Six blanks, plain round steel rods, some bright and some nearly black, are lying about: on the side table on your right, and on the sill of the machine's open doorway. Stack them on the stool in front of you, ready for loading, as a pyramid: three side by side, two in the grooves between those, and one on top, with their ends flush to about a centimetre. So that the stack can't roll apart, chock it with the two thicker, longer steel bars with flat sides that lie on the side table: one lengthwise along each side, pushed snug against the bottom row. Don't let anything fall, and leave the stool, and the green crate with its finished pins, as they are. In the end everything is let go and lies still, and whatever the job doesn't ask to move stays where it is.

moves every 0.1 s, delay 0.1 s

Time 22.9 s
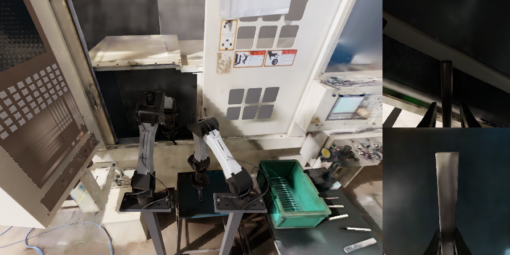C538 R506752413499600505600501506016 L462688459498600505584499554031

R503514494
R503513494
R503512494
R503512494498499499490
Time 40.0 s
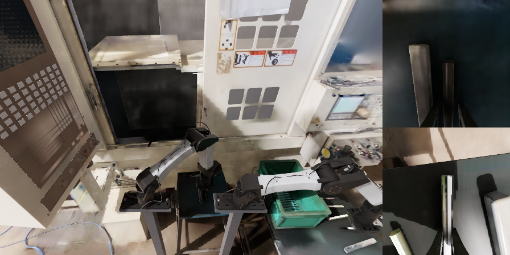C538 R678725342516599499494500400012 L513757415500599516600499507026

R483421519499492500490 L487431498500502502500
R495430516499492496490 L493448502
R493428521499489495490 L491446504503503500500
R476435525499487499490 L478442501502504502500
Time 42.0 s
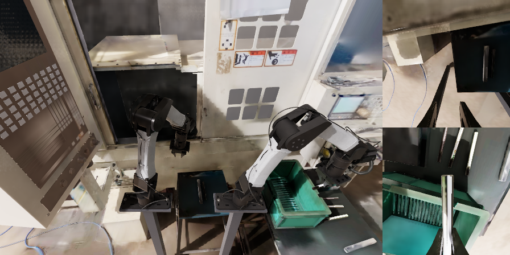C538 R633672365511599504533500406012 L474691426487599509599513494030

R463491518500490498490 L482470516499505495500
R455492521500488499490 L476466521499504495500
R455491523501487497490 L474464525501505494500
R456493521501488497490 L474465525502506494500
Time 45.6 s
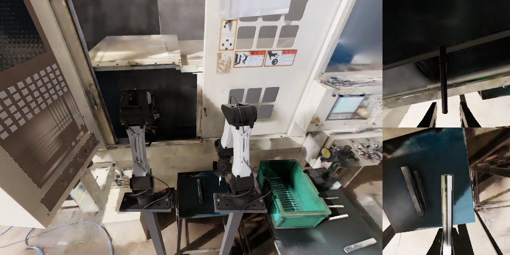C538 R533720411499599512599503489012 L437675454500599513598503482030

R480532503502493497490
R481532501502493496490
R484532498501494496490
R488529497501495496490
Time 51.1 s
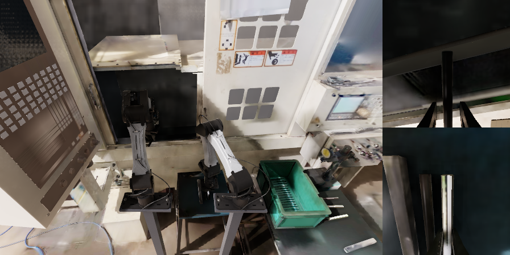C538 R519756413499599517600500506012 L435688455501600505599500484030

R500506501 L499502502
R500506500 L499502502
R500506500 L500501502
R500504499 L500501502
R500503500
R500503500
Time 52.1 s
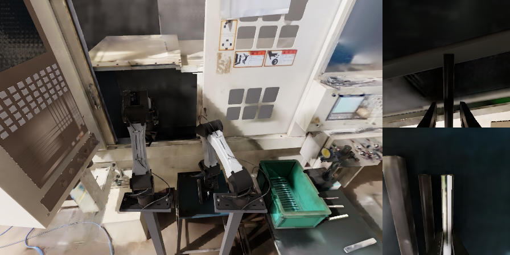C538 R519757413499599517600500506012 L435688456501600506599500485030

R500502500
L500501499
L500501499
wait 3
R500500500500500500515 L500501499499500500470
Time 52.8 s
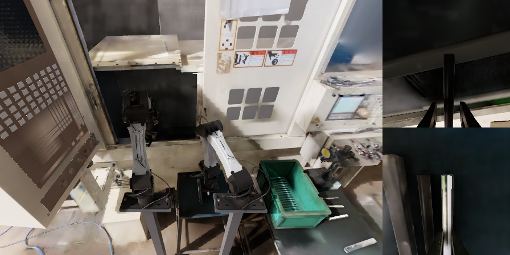C538 R519758413499599517600500506012 L435688456501600506599500485030

R500500501500500500515 L500501499499500500470
R500500501500500500512 L500501499499500500491
L500500499499500500490
L500500499499500500490
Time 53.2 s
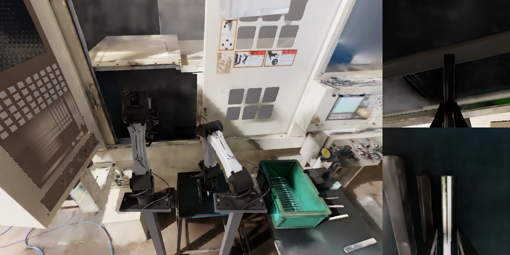C538 R519758413499599517600499506025 L435688456501600506599500485011

hold
R496491509502500501500 L500491501502500500490
R491482517505500503500 L500482503504500500490
R500466506501501501500 L509468495505501501490
R510450493496503500500 L517454488506501501490
R516446490495505500500 L526454482507501501490
R518452494496507501500 L532461481508500502490
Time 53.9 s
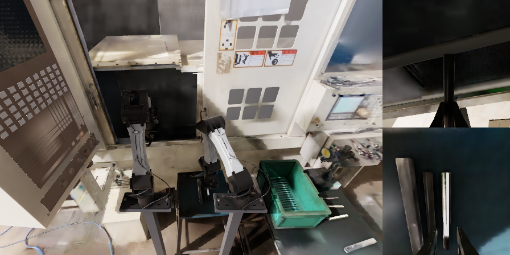C538 R520748412501599514600498505025 L436683453501600506599500485011

R518456497497508502500 L535473476505499502490
R512466499499506503500 L525483480503498501490
R513467498498506503505 L523486482503497502490
R517466492496507503505 L526489480504497502490
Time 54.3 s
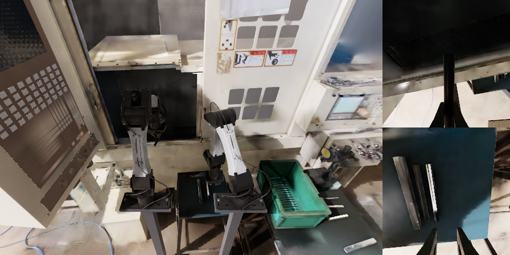C538 R526736410503599510600497498027 L447678446501600508599501485011

R522461491496509503500 L530490476504497502490
R515469497498506504500 L525489482505498502490
R515470496499506504500 L523491484505497502490
R518469490497507504500 L524494483506496502490
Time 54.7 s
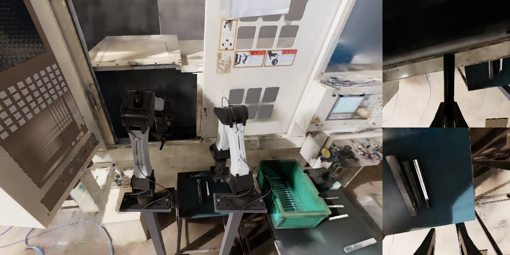C538 R533726408504600504599496489030 L455678439499600507599502486011

R522464488497508503500 L529497478505497502490
R516471495499506503500 L523495482505497501490
R516472494500506503507 L522497484505496501490
R520471488498507503507 L524500484505496501490
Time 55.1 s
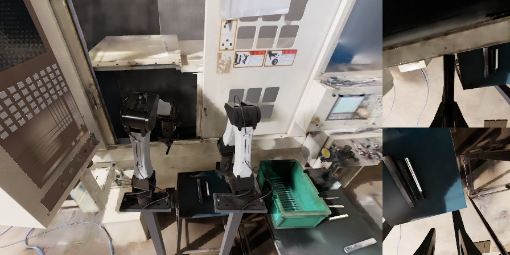C538 R539716405504600499598496481032 L464680433498600508599503487011

R524467488499508503500 L528503480505496502490
R517474492500506503500 L522501484505497501490
R517475491500505503500 L521503486505496501490
R520473488499506503500 L523505488506496501490
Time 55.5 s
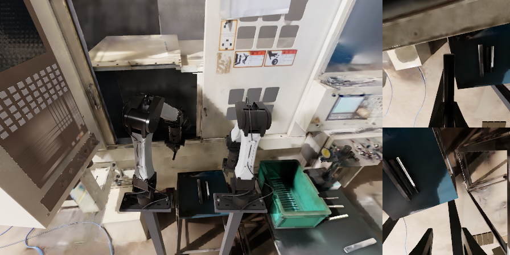C538 R547707401504600495596495472036 L472685427496600509599505489011

R525468490500508503500 L526509486505496501490
R518474498503506502500 L520508487504497501490
R519474500504505502500 L518513487503496501490
R523471497503506502500 L519519487502495502490
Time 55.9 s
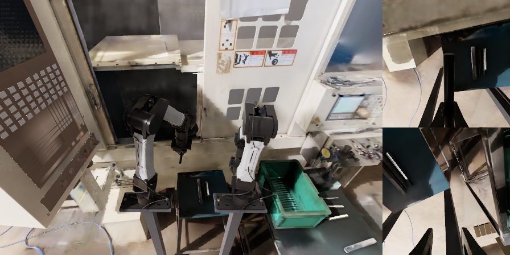C538 R554699395502600491593495463036 L481687424497599513600504491011

R528467494502508501500 L524524484501496502490
R522473500504505501500 L517518487501496502490
R523475499504505500500 L517519488501496502490
R526474493502507500500 L520521490503496502490
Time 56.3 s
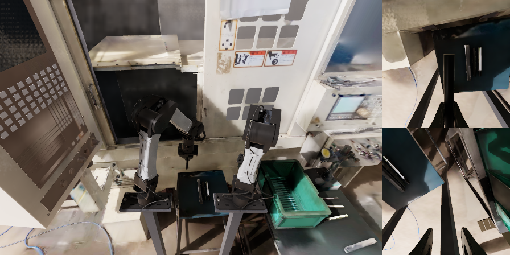C538 R562690391499599489589495454036 L489695420496599513600505494011

R532470491502509500500 L525526488503496502490
R525477497504505499500 L516517490502497502490
R527480495503504498500 L516517493502496501490
R530480489501506498500 L523519498504496500490
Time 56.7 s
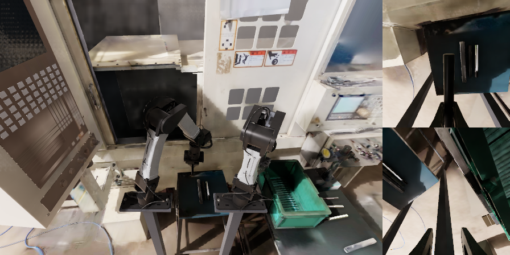C538 R569684388497599488584496446036 L495703416495599513600506496011

R536477487501508498500 L528524497504496500490
R540479486501508497500 L531525498504496499490
R540482484501507498500 L531525502505495498490
R539485482500506499500 L531525504505495498490
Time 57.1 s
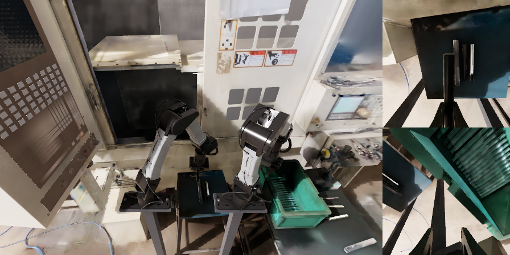C538 R582677383497599489576495435036 L504715414495599514600506500011

R539489481499506500500 L529527504504495498490
R540490481500506500500 L529528504504496498490
R539491480500506500500 L528528504504496498490
R539492480500505499500 L527529503503496497490
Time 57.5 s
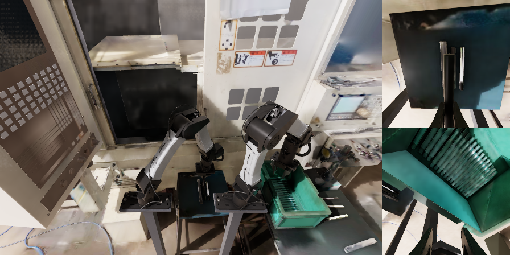C538 R595675377496599488569494428036 L512727415495599514600504504011

R539494480501505499500 L526530503503497497490
R538495479501505500500 L525530503503497497490
R539496478502506499500 L521527501503498498490
R539496479502505499500 L517523500503499498490
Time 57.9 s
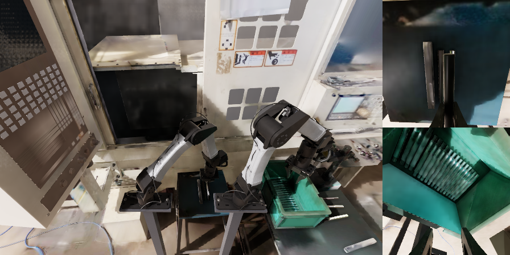C538 R608674370496599489563494423036 L519739415497599515600502508011

R538497479502505499500 L515520500502500498490
R538499479503505499500 L512515501
R538500478503505499500 L511511500
R537501479504505498500 L510507500502501498490
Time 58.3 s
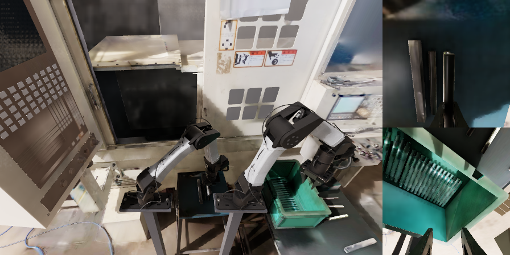C538 R621675363496599490557494418036 L520746415497599515600501509011

R537503479504505498500 L510504500502501498490
R536504479504505498500 L509501500
R537505479505505498500 L509500499
R537507480505506498500 L509498500502502499490
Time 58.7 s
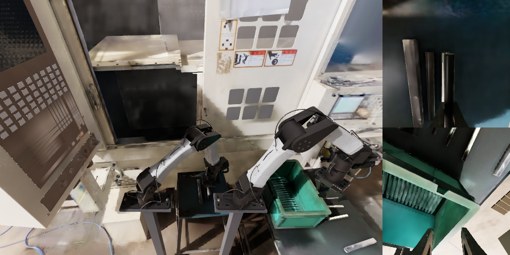C538 R631677356497600491552494415036 L520748415498599515600501509011

R538508480506506497500 L509497500502502499490
R536509480506506497500 L508497500502502499490
R535511480506505497500 L508497500
R536513480506505496500 L508497500
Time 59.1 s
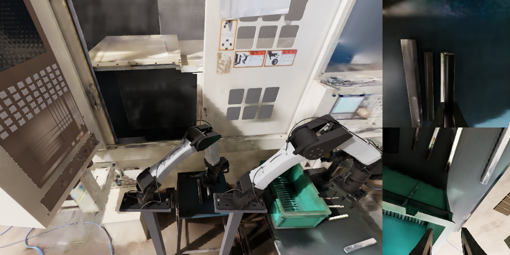C538 R643680349499600493546495411036 L521749415498599516600501509011

R536514480506505496500 L508497500
R535515479506506495500 L508497500
R535515479506506494500 L507497500
R534516479506506494500 L507497500
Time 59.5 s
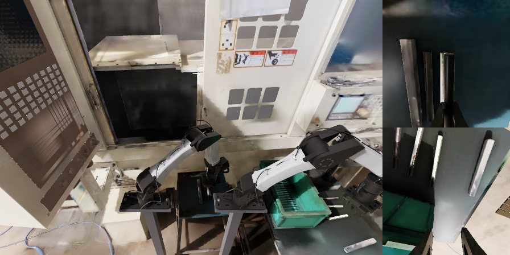C538 R656687341504600496539495408036 L521749415498599516600501508011

R532518479506506494500 L506497501
R531521479506506494500 L505497501
R527521481506506495500 L505497502
R519515486505505496500 L505497501
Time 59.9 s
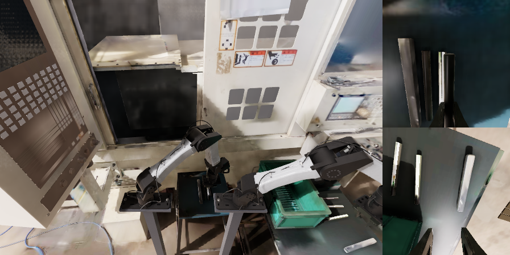C538 R666694334509600498534495406036 L522749414498599516600501508011

R514513489505504497500 L505497501
R513512491505504497500 L505497501
R513513491505504497500 L505497501
R509513491504504498500 L505497501
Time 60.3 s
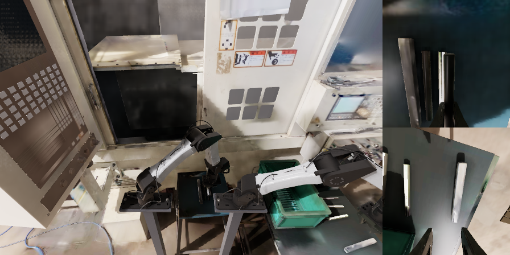C538 R669698331511599499532495405036 L522749414498599516600501508011

R507509493504503498500 L504497502
R506507494504503498500 L503497503
R506506495504503498500 L501497503
R505507494504503499500 L501497503
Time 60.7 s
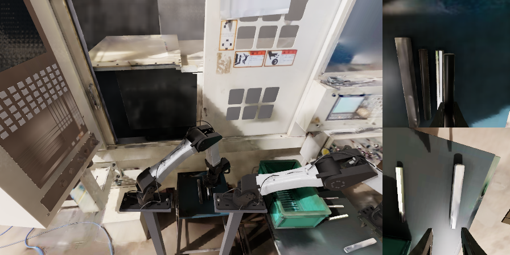C538 R670702330511599499531496405036 L522748414499599516600500507011

R504509495504503499500 L501497503
R503506495504503499500 L501497503
R503505496504503499500 L501497503
R503504496504503499500 L501497503
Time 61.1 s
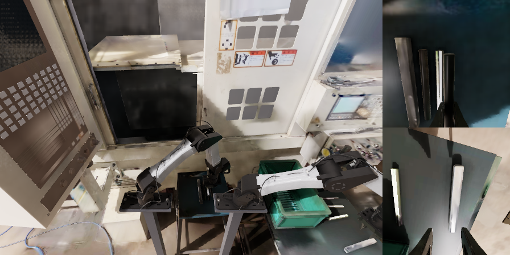C538 R671704329511599499530496405036 L522748414499599516600500507011

R503503496504503499500 L501498502
R502502496504503499500 L501498502
R502501496504503498500 L501498502
R502501497503502499500 L501498502
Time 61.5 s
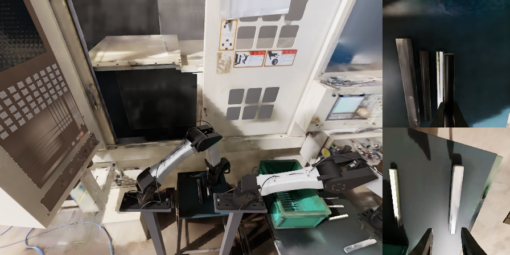C538 R671705329511599499530496405036 L522748414498599517600501507011

R501501497504502499500 L502498501
R500501497504502500500 L501498501
R500501497504502500500 L502498501
R500501497503502499500 L501498501
R500501497503502500500 L501498501
R499501497504502500500 L501498501
R499501497504502500500 L501498501
R499501497504502500500 L501498501
R499501497503502500500 L501498501
R499501497503502500500 L501498501
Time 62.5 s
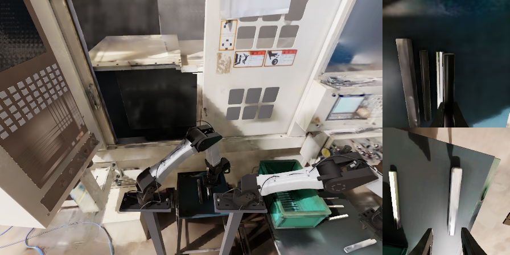C538 R672705329512599500529496405036 L522748414498599517600500507011

R499501498503502500500 L501498501
R500501499503502500500 L501498501
R499501499503502500500 L501498501
R500501499503502500500 L501498501
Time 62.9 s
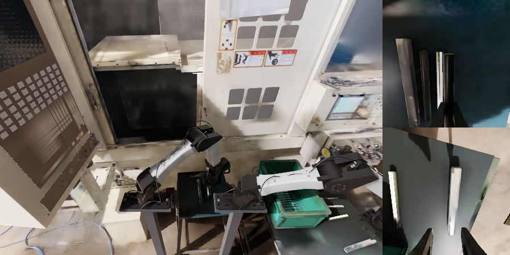C538 R672705329512599500529496404036 L522748414498599517600500507011

L501498501
L501498501
L501498501
L501498500
L501499500
hold
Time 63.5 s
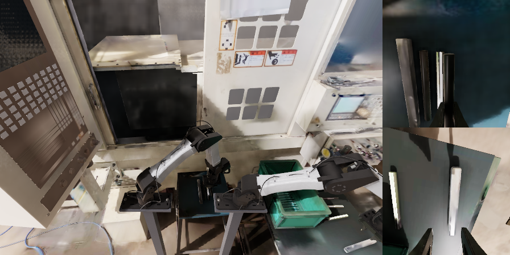C538 R672705328512599502528498404036 L522748414498599517600500507011

hold
hold
hold
hold
